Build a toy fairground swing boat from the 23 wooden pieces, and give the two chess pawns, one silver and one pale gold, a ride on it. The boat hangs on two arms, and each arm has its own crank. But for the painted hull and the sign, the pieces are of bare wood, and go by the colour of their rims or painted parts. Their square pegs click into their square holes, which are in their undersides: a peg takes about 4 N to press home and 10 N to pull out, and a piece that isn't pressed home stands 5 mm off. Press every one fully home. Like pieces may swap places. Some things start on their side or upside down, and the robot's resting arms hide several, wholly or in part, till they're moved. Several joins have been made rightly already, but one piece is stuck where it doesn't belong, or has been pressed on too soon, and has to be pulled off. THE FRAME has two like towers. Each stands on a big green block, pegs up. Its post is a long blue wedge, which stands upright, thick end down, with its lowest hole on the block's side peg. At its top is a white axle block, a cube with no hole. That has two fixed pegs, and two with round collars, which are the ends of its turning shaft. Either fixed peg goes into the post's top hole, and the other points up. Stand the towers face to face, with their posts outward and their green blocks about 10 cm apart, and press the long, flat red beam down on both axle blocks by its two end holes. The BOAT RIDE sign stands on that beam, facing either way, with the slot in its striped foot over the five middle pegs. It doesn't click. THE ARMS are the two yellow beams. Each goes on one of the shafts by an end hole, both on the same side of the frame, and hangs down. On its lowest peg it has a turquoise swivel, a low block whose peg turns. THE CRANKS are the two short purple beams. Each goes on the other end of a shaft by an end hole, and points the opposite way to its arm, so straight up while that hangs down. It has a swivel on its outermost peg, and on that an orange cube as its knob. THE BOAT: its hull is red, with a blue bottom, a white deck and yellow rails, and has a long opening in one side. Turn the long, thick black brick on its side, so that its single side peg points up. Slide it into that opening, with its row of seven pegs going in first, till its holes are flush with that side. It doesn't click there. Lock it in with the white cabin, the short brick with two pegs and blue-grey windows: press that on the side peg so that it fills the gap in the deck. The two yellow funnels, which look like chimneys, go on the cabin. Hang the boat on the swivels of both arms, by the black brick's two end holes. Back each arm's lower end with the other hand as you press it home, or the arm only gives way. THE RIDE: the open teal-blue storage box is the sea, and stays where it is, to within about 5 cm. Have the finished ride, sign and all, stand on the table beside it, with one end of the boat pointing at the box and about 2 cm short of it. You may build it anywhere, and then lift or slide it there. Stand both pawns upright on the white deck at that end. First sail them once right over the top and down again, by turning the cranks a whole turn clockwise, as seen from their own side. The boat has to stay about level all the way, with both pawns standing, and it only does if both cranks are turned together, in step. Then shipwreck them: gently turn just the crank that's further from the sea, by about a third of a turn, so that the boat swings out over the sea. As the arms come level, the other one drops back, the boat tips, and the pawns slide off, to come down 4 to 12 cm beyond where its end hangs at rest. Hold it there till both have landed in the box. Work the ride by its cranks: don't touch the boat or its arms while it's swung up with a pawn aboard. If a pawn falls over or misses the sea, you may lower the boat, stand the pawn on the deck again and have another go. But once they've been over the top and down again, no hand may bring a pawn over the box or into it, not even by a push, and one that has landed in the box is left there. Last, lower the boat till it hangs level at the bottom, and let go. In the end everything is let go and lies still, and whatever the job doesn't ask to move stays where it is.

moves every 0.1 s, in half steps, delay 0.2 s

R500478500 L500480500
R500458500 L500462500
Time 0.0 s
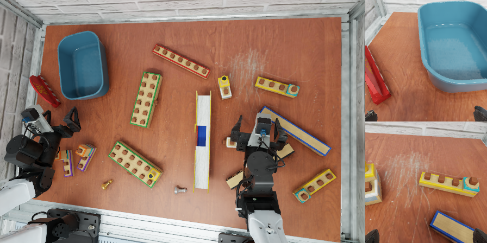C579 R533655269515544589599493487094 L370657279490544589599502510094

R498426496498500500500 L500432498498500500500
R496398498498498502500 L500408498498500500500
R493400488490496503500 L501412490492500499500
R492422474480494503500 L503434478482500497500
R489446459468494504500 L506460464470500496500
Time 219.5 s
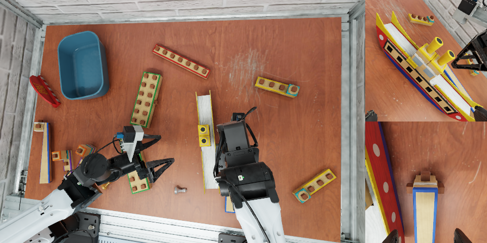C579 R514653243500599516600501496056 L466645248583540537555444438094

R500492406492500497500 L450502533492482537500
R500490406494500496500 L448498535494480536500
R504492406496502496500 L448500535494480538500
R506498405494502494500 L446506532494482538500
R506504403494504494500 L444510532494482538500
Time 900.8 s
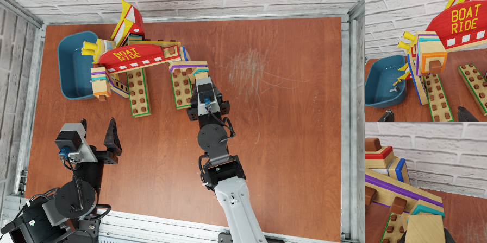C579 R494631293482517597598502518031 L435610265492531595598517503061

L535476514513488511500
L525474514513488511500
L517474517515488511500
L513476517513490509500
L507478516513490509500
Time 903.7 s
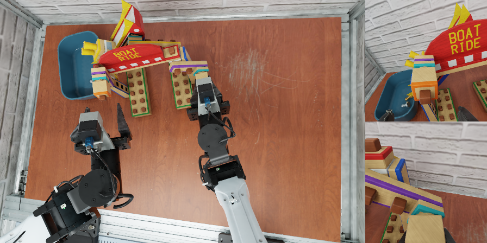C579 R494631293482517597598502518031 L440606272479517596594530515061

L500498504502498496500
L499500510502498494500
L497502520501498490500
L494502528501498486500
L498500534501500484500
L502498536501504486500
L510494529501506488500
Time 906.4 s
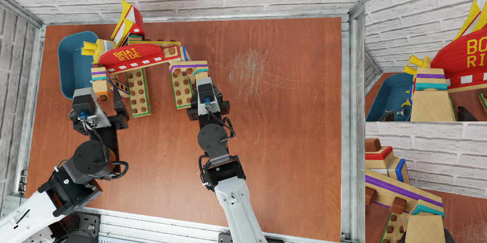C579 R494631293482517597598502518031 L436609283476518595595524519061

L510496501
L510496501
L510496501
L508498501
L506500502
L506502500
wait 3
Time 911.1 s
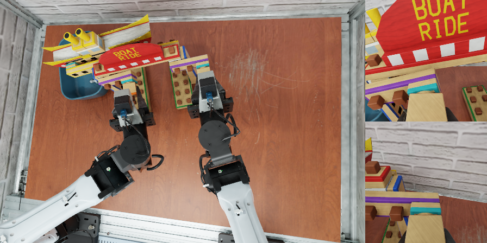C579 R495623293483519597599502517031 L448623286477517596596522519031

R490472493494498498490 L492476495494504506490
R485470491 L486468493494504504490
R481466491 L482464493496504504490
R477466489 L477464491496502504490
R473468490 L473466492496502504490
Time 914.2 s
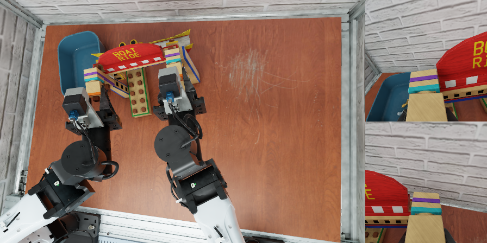C579 R481607291483517597599501517031 L433608283479519596596523517031

L498502498
L498502498
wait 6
R502500500500500500532 L498502498502498500532
R502500500500500500532 L498502498502498500532
R502500500500500500528 L498500500500498500528
L502492502
L502488502
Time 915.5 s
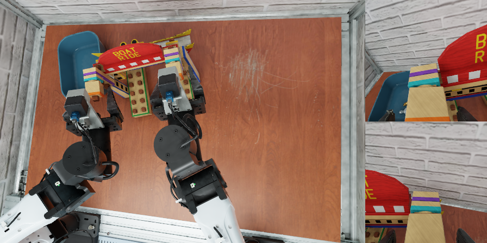C579 R480607291483517597599502517061 L432609282478520596595525517061

L502486502504500496500
L504486502504500496500
L504486504504500496500
L502486504504500496500
L504486502504500496500
L504486502506500496500
L504486502506500496500
L504486502506500494500
L504484504506500494500
L504484504506500494500
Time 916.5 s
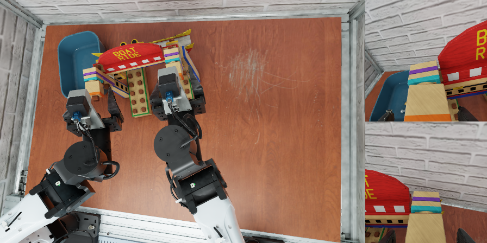C579 R480607291483517597598502517062 L432610282478520595595527516061

L504484504506500494500
L504484504506500494500
L504484504506500494500
L504484504506500494500
L504486502504500494500
L504488502504500494500
L502490502
L504488502
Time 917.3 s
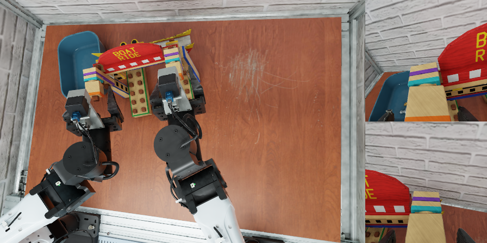C579 R480607291483517597598502517062 L432609282478520596595526516061

L504490502
L502490502
L502490502
L502490502
L502490502
L502490502
L502490502
L504490502
L504490502
R503498488 L507488486
R504496474 L510486469
R511494451 L522482444
R516488433 L533486424498500498500
R509488445 L526498436
R517494449 L498514442486504493500
R525510452 L472520446481510485500
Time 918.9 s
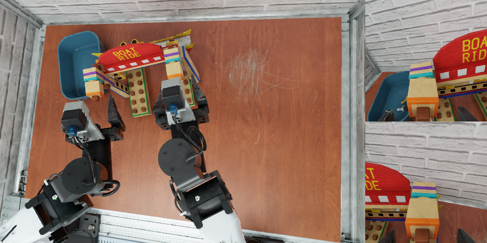C579 R482606284482517597598502518062 L436606275481518596596521515061

R529522454496504498500 L443524450481514481500
R526514462 L427536455481516483500
R522506473 L424552467481516489500
R519510477 L426556479482516493500
R519512481 L431556482484518493500
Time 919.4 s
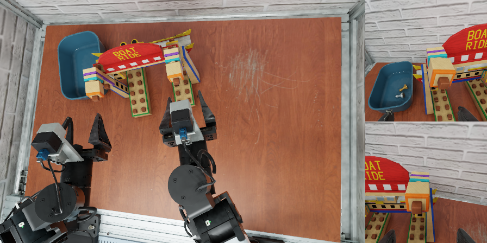C579 R486606276481517597598502519062 L429604266488525596599511510061

R517510483 L433550486486518493500
R515510485 L437544490488518495500
R513510487 L447540493490520499500
R511510489 L466536496490520501500
R509510491 L476534498492518503500
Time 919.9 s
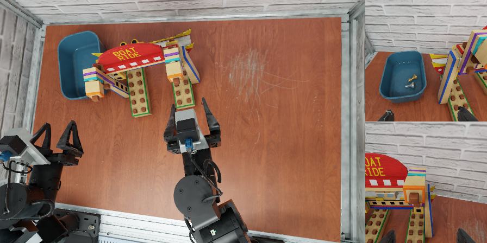C579 R488606272481516597598502519062 L408610263494531595600502506061

R508510493 L486530501492518503500
R508510493 L486528501494516502500
R508510493 L496524500494514502500
R508508493 L500520500496512502500
R508506495 L502518502496512502500
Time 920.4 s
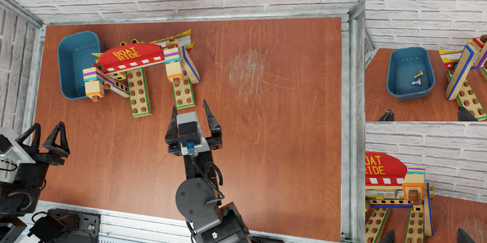C579 R488606271481516597598502519062 L399613263498533594600500502061

R508508495 L494520502496508502500
R506508496 L498518502496508502500
R506508496 L500516502496508502500
R506508498 L500516502496508502500
R506508498 L498516502498506502500
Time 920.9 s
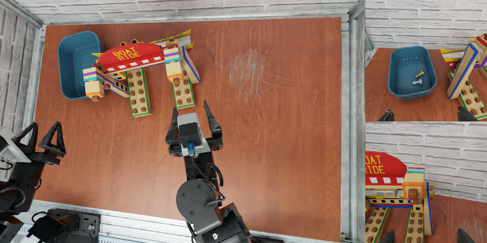C579 R489606271481516597598502519062 L397614263500534594600499500061

R506508498 L500516502498506502500
R506508498 L502516502498506502500
R506508498 L504516502496506502500
R506508498 L504514502496506502500
R506506498 L506514500496506502500
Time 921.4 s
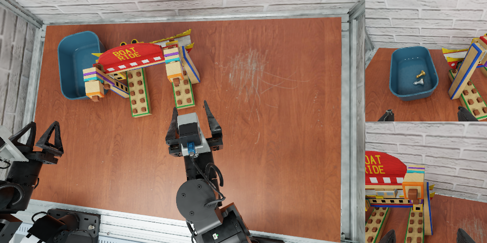C579 R489606271481516597598502519062 L395614263501534594600499499061

R506502498 L506514500496504504500
R504500498 L508514499498504504500
L508514499496504504500
L508514499496506502500
L508514499496504502500
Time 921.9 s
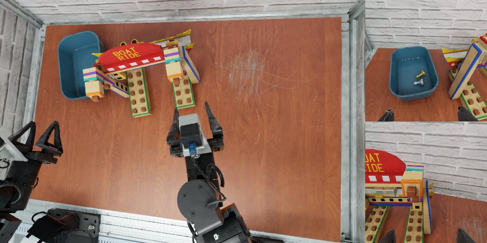C579 R489607270482517597598502518062 L395614264502534594600499499061

L508516499496506502500
L506514500
L508516499496504502500
L506514500
L506514500
L508514499
L508514499498504502500
L508514499496504502500
L508516499496504502500
L508514499496504502500
L508514499496504502500
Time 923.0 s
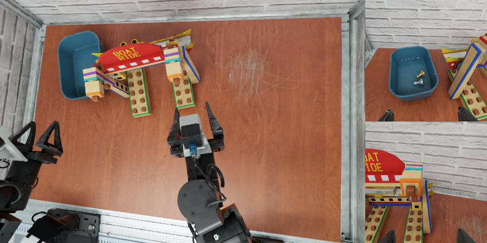C579 R489607270482517597598502518062 L395614264502534594600499498061

L508514499496504502500
L508514499496504502500
L508514499496504502500
L508514499
L506514500
L504514500
L504512500
L504512500
L504510500
L504510500
L504510500
L504510500
L504510500
L504508500
L502506500
hold
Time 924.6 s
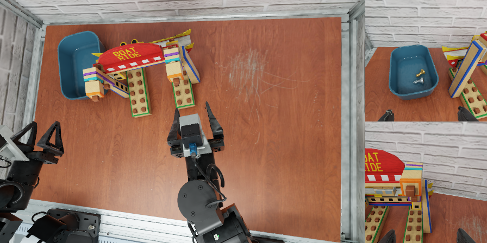C579 R489607270482517597598502518062 L395615264502535594600499498061

hold
hold
hold
hold
hold
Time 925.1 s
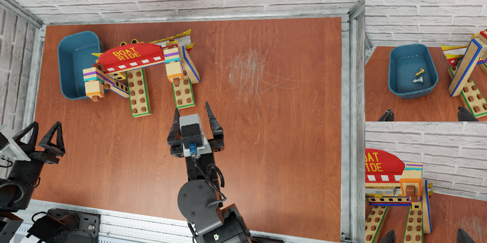C579 R490607270482517597598502518062 L395616264502535594600500498061

done
